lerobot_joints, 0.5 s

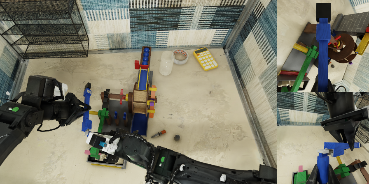R joints 64 79 44 20 2 -16, 199 86 222, 46 85 -27, 88 -39 26, 18. L joints -18 77 69 -47 26 -54, 305 131 212, 34 -57 -75, 34 -67 66, 14. Camera 19 -46 827, 49 -2 -87, -5 -100 -1
{"right_j1.pos": 64.3, "right_j2.pos": 78.6, "right_j3.pos": 43.7, "right_j4.pos": 20.3, "right_j5.pos": 2.2, "right_j6.pos": -15.7, "right_grip.pos": 19, "left_j1.pos": -18.2, "left_j2.pos": 77.4, "left_j3.pos": 69.1, "left_j4.pos": -47.3, "left_j5.pos": 25.6, "left_j6.pos": -53.6, "left_grip.pos": 15}

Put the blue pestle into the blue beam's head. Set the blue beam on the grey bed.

{"right_j1.pos": 64.0, "right_j2.pos": 77.9, "right_j3.pos": 43.0, "right_j4.pos": 20.9, "right_j5.pos": 1.0, "right_j6.pos": -15.1, "right_grip.pos": 0, "left_j1.pos": -18.1, "left_j2.pos": 76.8, "left_j3.pos": 68.6, "left_j4.pos": -46.5, "left_j5.pos": 24.7, "left_j6.pos": -53.2, "left_grip.pos": 0}
